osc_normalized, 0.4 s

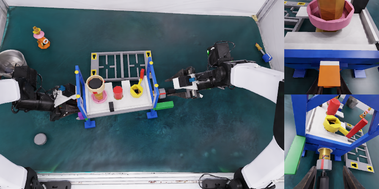R 326 -111 92, 3 88 -47, 93 15 34, 47. L 277 203 37, 13 -81 -57, -99 -16 1, 21. Camera -14 21 724, 44 -5 -90, -2 -100 5

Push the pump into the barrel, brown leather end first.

[-0.013, -0.002, -0.071, -0.008, 0.055, 0.000, 0.00, 0.000, 0.000, 0.000, 0.000, 0.000, 0.000, 1.00]
